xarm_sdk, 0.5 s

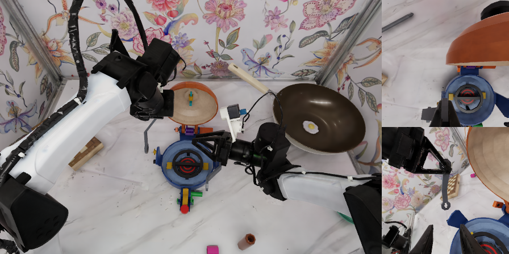R 332 -22 181, 33 94 -6, 73 -30 -62, 35. L 403 90 215, 44 -4 -90, -4 -100 2, 6. Camera 8 8 696, 58 -1 -81, 0 -100 1
right.set_servo_cartesian([332.0, -22.2, 180.6, -96.0, -51.7, -14.4])
right.set_gripper_position(312)
left.set_servo_cartesian([403.4, 90.2, 214.9, 178.6, -25.9, -1.5])
left.set_gripper_position(52)

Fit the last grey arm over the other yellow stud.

right.set_servo_cartesian([330.2, -25.7, 191.9, -94.3, -54.3, -15.7])
right.set_gripper_position(317)
left.set_servo_cartesian([411.1, 81.2, 186.7, 181.1, -24.9, -3.0])
left.set_gripper_position(0)
